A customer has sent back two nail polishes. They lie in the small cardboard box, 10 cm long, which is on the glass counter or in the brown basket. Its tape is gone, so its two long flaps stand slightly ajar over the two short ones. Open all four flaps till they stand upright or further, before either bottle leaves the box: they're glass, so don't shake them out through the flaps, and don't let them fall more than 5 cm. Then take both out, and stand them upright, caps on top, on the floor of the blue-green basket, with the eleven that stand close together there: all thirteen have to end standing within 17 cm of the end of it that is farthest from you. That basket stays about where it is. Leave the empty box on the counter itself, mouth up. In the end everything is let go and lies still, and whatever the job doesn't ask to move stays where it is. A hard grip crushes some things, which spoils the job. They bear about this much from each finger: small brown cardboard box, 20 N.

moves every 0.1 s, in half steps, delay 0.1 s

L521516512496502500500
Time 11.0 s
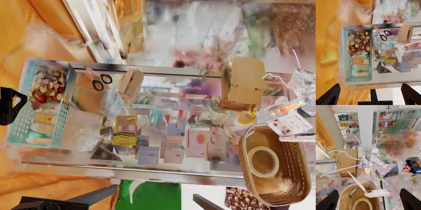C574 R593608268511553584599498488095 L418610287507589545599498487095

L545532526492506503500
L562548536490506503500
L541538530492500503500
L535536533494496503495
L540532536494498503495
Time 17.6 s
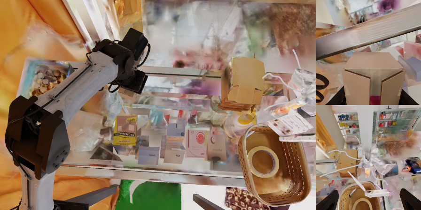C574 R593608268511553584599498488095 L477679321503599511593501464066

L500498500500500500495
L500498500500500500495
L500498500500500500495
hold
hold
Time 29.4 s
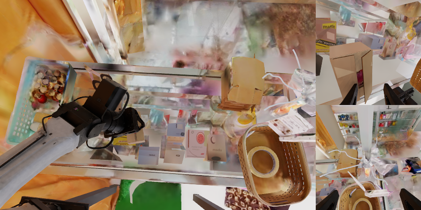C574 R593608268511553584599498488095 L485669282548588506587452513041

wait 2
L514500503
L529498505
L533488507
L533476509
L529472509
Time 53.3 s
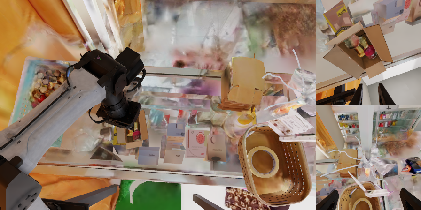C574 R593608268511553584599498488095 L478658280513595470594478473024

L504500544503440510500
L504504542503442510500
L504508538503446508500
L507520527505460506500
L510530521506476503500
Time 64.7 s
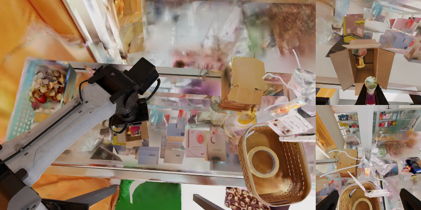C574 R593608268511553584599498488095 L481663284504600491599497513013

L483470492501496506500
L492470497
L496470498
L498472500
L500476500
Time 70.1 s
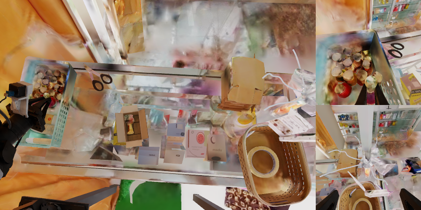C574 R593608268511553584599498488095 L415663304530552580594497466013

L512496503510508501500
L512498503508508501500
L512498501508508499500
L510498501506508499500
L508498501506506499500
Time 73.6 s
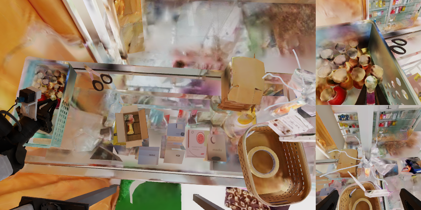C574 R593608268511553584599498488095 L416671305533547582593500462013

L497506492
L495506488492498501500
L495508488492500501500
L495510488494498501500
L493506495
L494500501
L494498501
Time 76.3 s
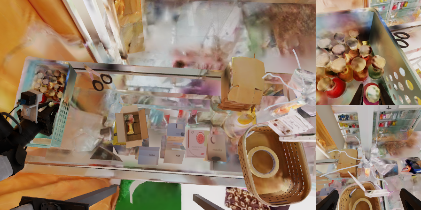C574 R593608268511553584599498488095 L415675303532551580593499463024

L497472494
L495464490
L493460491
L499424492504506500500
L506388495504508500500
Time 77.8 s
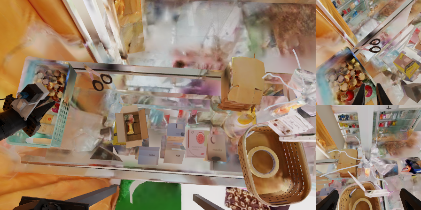C574 R593608268511553584599498488095 L426648297543564563566525429019

L546498481502542540500
L547500483500542540500
L547504483500540540500
L545502488500540540500
L543504488500538540500
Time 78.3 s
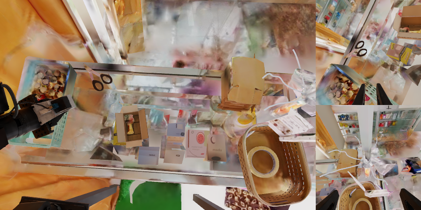C574 R593608268511553584599498488095 L437648293543575550535537414019

L541506488500538540500
L541504488500538540500
L541504488500538540500
L541504490500538540500
L541504488500538538500
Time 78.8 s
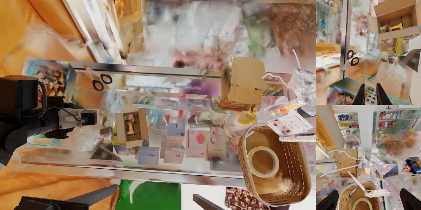C574 R593608268511553584599498488095 L448649289536585538499541409019

L541504488500538538500
L541504488500538540500
L541504490502538540500
L541504490502536540500
L539504490500536540500
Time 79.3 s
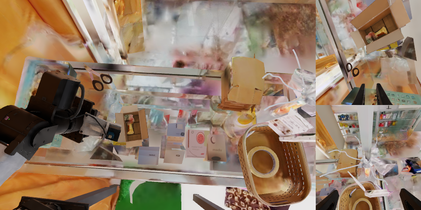C574 R593608268511553584599498488095 L458649286526592530468537413019

L541504490500536540500
L539506490500538540500
L537510488500538540500
L531514489500538540500
L529518491500538540500
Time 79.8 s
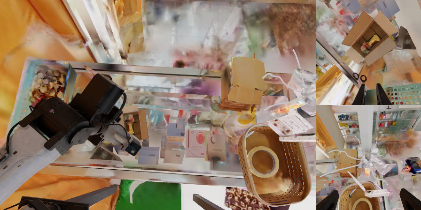C574 R593608268511553584599498488095 L470650283510596525435525428019

L526526494500538540500
L524530496500540542500
L520536496498540542500
L518538498500540542500
L514540501500538538500
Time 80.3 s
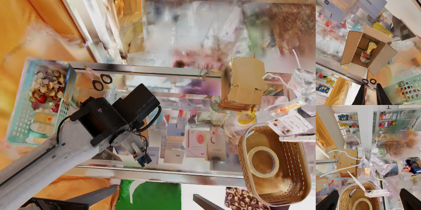C574 R593608268511553584599498488095 L477655281495597524417509446019

L508538501499534534500
L506532503499530530500
L502520504500520522500
L502516504500518518500
L500514504500516518500
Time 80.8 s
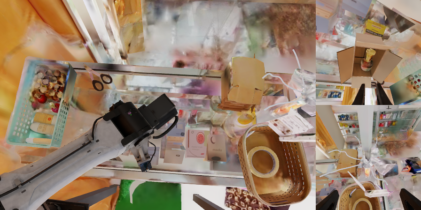C574 R593608268511553584599498488095 L480662281482595526407492465019

L502518502500516518500
L504522502500516518500
L504522500500516518500
L504522502500514518500
L502516502499510514500
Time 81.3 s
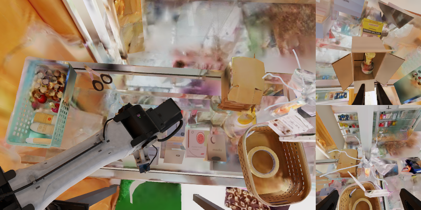C574 R593608268511553584599498488095 L481665281477593528405484473019

L502510504501506510500
L500506502501504506500
L500504502501504506500
L500504502
L500504502
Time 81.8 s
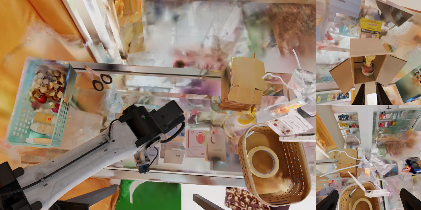C574 R593608268511553584599498488095 L481666281475593528405481476019

L502504500
L500504500
hold
hold
hold
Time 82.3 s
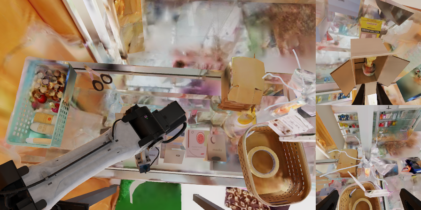C574 R593608268511553584599498488095 L481667281474592529405480478019

hold
hold
L492522503
L490540505
L490542505
L488548505
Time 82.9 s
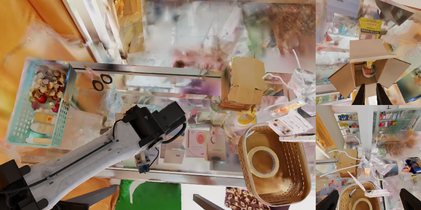C574 R593608268511553584599498488095 L481669281473592529405479478019

L491544509
L489542511
L491538509
L493532509
L495528509
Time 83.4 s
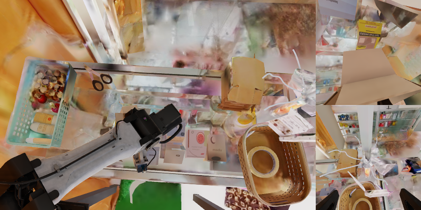C574 R593608268511553584599498488095 L479676282473592528405479479019

L493526509
L491526507
L489526507
L488526505
L490522505
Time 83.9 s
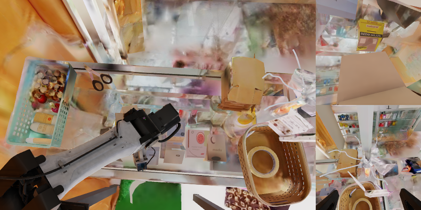C574 R593608268511553584599498488095 L479679283474592529405479479019

L492518503
L492514503
L492512501
L492512501
L494510499
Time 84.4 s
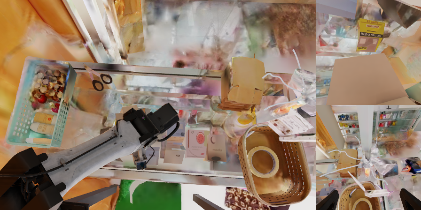C574 R593608268511553584599498488095 L478680284474592529404479479019

L494508499
L494506499
L494506499
L496504498
L496504498
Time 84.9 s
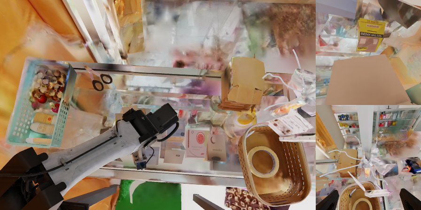C574 R593608268511553584599498488095 L478681284474592530404480479018

L496504498
L496504498
L496504498
L494504499
L496504498
L496504498
L496504498
L498504496
L500504496
L500504496498498500495
L500504496498498500495
L500502496498498500495
L504500498498498500495
L504500498498498500495
L500500500500500500495
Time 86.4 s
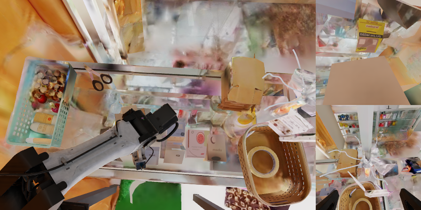C574 R593608268511553584599498488095 L478681284474592529405479479014

L500500500500500500508
hold
hold
L506478497
L510456495
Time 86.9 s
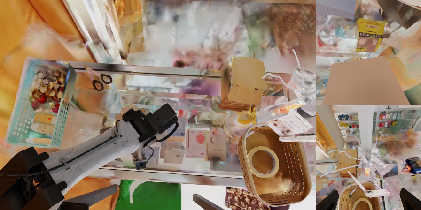C574 R593608268511553584599498488095 L478681284474592529405479479014

L513432493498492496500
L518416494497484490500
L517406492496474482500
L513402489494468480500
L507398487492464479500
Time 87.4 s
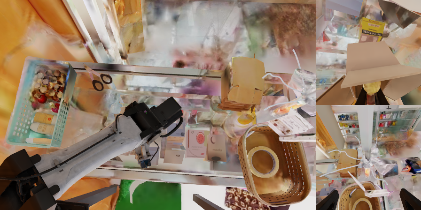C574 R593608268511553584599498488095 L481673284474593525406482471014

L505392487492462477500
L501416486494472480500
L498440482497484486500
L498460482497492492500
L503466488499496492500
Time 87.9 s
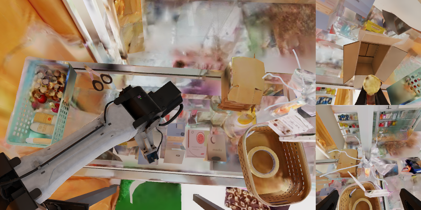C574 R593608268511553584599498488095 L481662284478596517411487456014

L505466491503498492500
L508466495503500492500
L508468499505500491500
L506474499503500494500
L504488500
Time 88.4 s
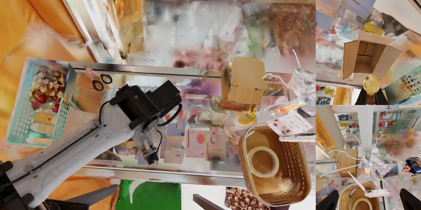C574 R593608268511553584599498488095 L481659283480596517412489454014

hold
hold
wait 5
L486492505503488492500
L473482509506474481500
L461472510507464471500
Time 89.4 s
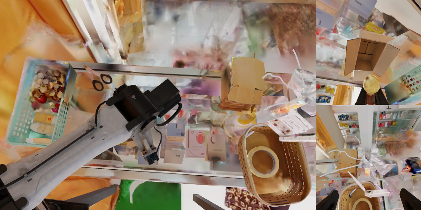C574 R593608268511553584599498488095 L481657283482597517412492452014

L453466515509458467500
L459466514511456465500
L465472513511456465500
L467478513509458465500
L467478515509456465500
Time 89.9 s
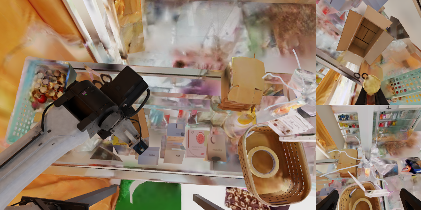C574 R593608268511553584599498488095 L470650285495598520429510431014

L465480517511456463500
L465482517511456463500
L465484517511458463500
L468484521510458461500
L468488523512458461500
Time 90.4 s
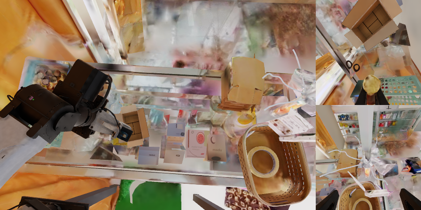C574 R593608268511553584599498488095 L460645287507597525455525414014

L466490525512458461500
L466492525514458460500
L467492529514458460500
L467492529514460460500
L467490531516460460500
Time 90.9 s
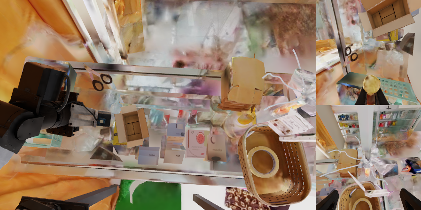C574 R593608268511553584599498488095 L450644289517593532485535407014

L467490533516460460500
L467488533516460460500
L465486535518460460500
L465486535518460460500
L463486534518460462500
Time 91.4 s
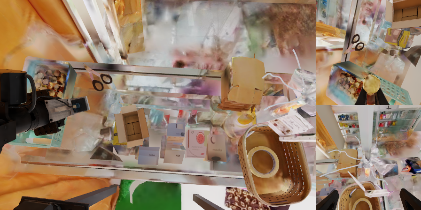C574 R593608268511553584599498488095 L438644292524586544524539411014

L463484536520460462500
L461484536520460462500
L459482536520460462500
L459480538522460462500
L459478538523460464500
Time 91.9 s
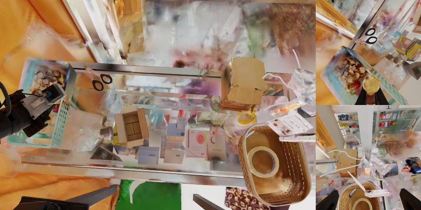C574 R593608268511553584599498488095 L429644295526579555553536423014

L459480536523460464500
L459480536523460464500
L461484536523460464500
L461484536523460466500
L459490536525458465500
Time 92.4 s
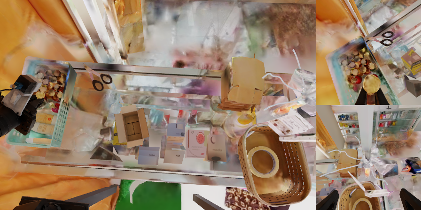C574 R593608268511553584599498488095 L418644298523570568581524447014

L453494537525458467500
L455504534525458467500
L457510534527456469500
L465518533527458469500
L467522533525458471500
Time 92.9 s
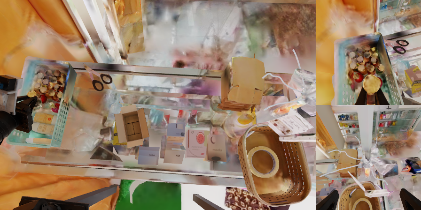C574 R593608268511553584599498488095 L411651300516563576596508474014

L469504533524466482500
L471502531523476492500
L475500529522486500500
L478508522518492504500
L482510518515494505500
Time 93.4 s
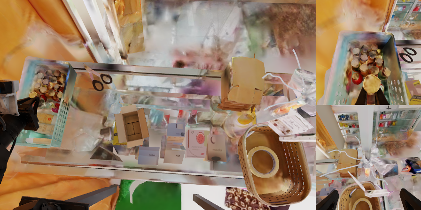C574 R593608268511553584599498488095 L408657302511558581599497489014

L484504518515496507500
L486500517515496507500
L485502515515496507500
L487506511513496507500
L487506511513496507500
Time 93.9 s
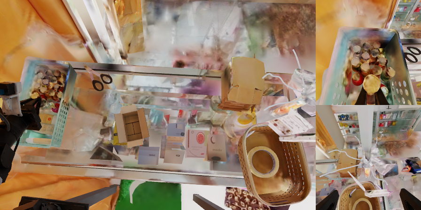C574 R593608268511553584599498488095 L408661303510557582599497490014

L487500511513496507500
L487494513513498507500
L487490511513498507500
L487490511511498505500
L489490509511498505500
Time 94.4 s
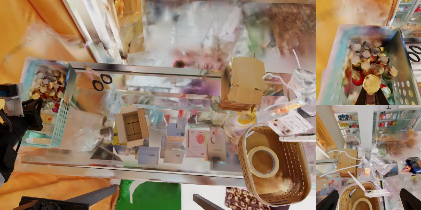C574 R593608268511553584599498488095 L407663303510556582599497490014

L491490509511498505500
L493490509511498505500
L493490509509498505500
L495490507506498503500
L494494505
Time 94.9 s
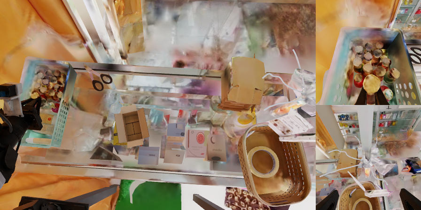C574 R593608268511553584599498488095 L407662304509554584600499491014

hold
hold
hold
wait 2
L502522498
L502538498
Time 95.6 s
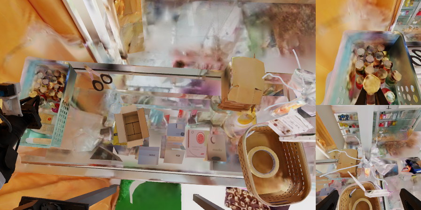C574 R593608268511553584599498488095 L406661304507552585600500491014

L502536498
L500526502
L499510508508502503500
L499510510508502503500
L501512508506502501500
